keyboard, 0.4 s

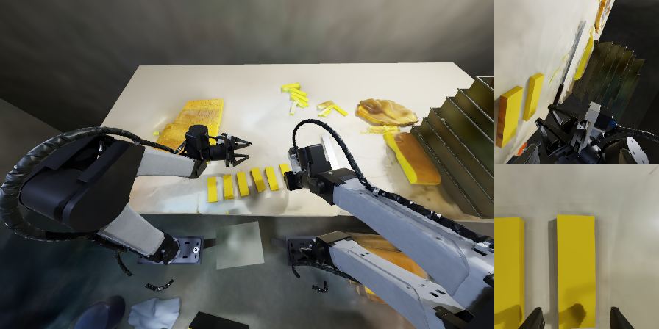R 175 524 208, -8 91 41, 98 -1 21, 52. L -4 450 291, 96 21 21, 13 -93 33, 60. Camera 571, -1 89 46, 100 1 0

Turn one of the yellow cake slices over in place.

R> f1 s1 x1 L> r3 x1
